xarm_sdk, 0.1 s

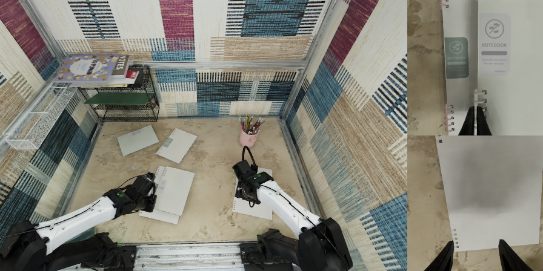R 213 -255 80, 26 -11 -96, -34 -94 2, 55. L 204 169 60, 38 -13 -92, -27 -96 2, 5. Camera -116 -61 905, 63 -1 -78, -2 -100 0
right.set_servo_cartesian([212.7, -254.9, 80.2, 178.9, -16.2, -19.5])
right.set_gripper_position(492)
left.set_servo_cartesian([203.6, 169.3, 59.7, 178.4, -23.5, -15.3])
left.set_gripper_position(44)

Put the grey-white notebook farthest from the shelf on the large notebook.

right.set_gripper_position(494)
left.set_servo_cartesian([195.0, 182.3, 48.9, 180.7, -23.7, -14.1])
left.set_gripper_position(0)
